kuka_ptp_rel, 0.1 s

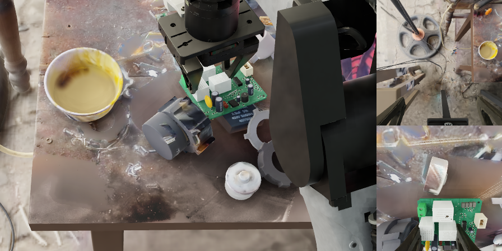R joints 17 135 115 -82 1 -5, 390 -114 41, -19 -9 -98, 38 -92 1, 45. L joints 12 77 98 -84 6 10, 275 269 305, 46 -1 -89, 0 -100 1, 93. Camera 1 -12 712, 44 -10 -89, -4 -99 9

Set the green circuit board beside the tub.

R: PTP_REL {A1 0.07, A2 -1.24, A3 1.32, A4 0.06, A5 -0.11, A6 -0.03}
R: GRIP(34.2)
